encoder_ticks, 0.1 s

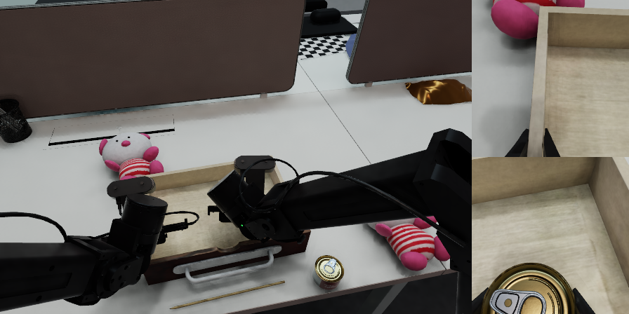R joints 43 112 65 -8 38 41, 390 -62 44, 74 -10 -66, -15 -99 -1, 53. L joints -34 90 38 12 -32 -24, 363 161 55, 79 5 -61, 7 -100 0, 9. Camera -38 35 598, 72 -11 -69, -15 -99 0
2537,3320,2792,1953,2479,2515,53,1662,3072,2479,2181,1687,1778,9

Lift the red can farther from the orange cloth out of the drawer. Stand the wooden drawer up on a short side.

2537,3320,2792,1955,2479,2515,12,1662,3072,2478,2182,1687,1778,0
